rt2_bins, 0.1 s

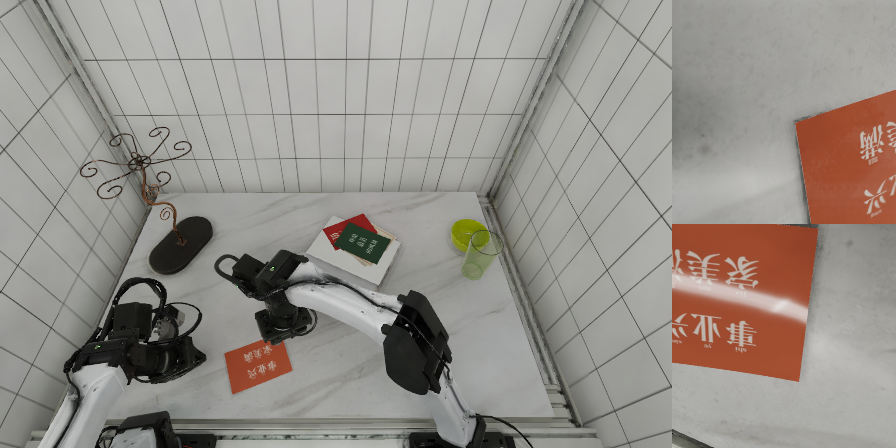R 200 63 118, -6 10 -99, 44 -89 -12, 30. L 171 255 70, 32 -40 -86, 19 -86 47, 9. Camera -116 -53 876, 65 0 -76, 0 -100 0

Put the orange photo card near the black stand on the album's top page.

0 128 128 128 128 128 128 168 125 129 129 119 133 121 232
